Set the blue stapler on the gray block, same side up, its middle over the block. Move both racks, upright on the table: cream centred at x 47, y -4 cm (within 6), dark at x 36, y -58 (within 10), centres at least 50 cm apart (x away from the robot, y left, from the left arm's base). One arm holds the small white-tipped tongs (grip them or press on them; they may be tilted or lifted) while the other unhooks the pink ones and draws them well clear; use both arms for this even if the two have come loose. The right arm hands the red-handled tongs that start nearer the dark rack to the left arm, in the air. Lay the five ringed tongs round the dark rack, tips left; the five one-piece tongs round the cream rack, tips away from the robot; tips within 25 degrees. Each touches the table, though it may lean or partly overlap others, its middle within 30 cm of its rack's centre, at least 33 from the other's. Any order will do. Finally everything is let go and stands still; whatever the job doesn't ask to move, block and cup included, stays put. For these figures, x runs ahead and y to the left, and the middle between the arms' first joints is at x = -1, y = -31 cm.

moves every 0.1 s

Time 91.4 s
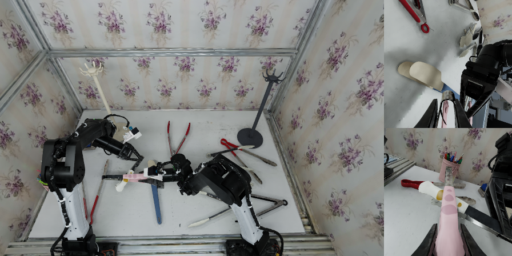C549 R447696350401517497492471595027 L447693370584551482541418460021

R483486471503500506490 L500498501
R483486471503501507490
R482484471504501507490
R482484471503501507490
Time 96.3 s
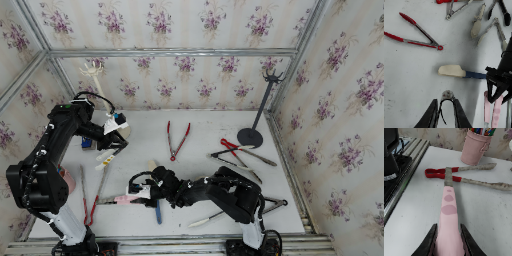C549 R442702331412546495488487598027 L435666372569572509531482407021

R503541494497500487490
R505542495498500492490
R503534495499499495490
R501516495
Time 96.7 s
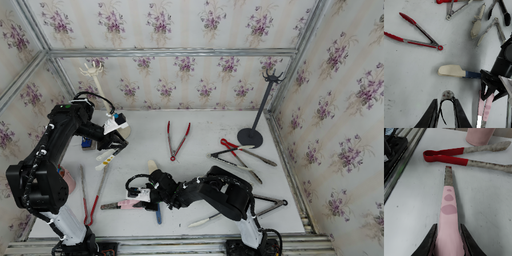C549 R443713331417555494488492599027 L435666372569572509531482407021

R502509495
R503509494501499499531
R503509494501499498531
R503509494501499498526
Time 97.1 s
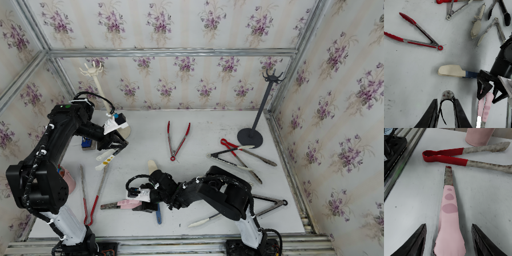C549 R442713331416555495488492599056 L435666372569572509531482407021

R503508494
R503507495
R501504497
hold
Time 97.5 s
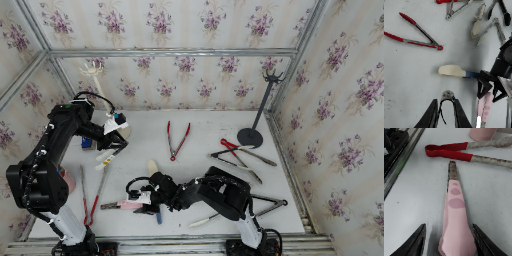C549 R443716330418556494487492599057 L435666372569572509531482407021

R499498500
R499498500
R503484500
R506470500
